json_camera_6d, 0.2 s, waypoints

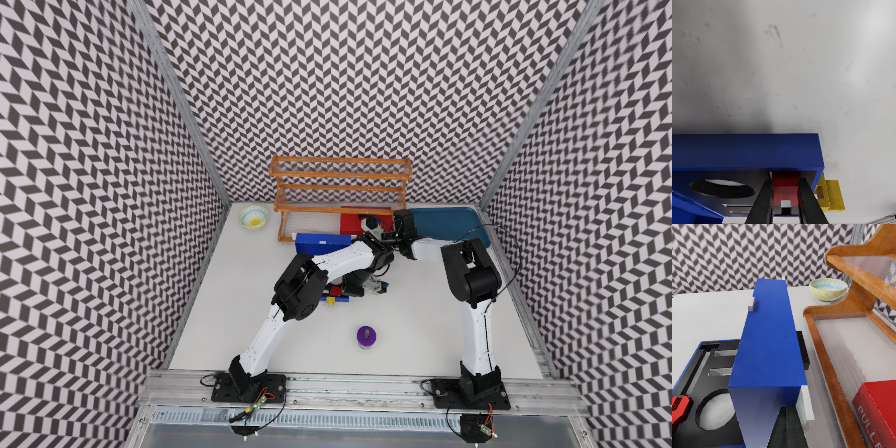R 68 64 973, -96 7 28, 13 -76 64, 0. L 32 226 941, -33 58 75, -7 77 -63, 17. Camera 908, -1 -64 -77
{"right": {"position": [0.068, 0.064, 0.973], "rotation": [-0.257, -0.649, -0.716, 0.130, -0.757, 0.640], "gripper": 0.000}, "left": {"position": [0.032, 0.226, 0.941], "rotation": [0.943, 0.259, 0.211, -0.072, 0.774, -0.629], "gripper": 0.017}}

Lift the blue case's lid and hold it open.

{"right": {"position": [0.068, 0.065, 0.973], "rotation": [-0.250, -0.652, -0.716, 0.142, -0.756, 0.639], "gripper": 0.000}, "left": {"position": [0.032, 0.227, 0.941], "rotation": [0.943, 0.257, 0.214, -0.066, 0.771, -0.634], "gripper": 0.024}}
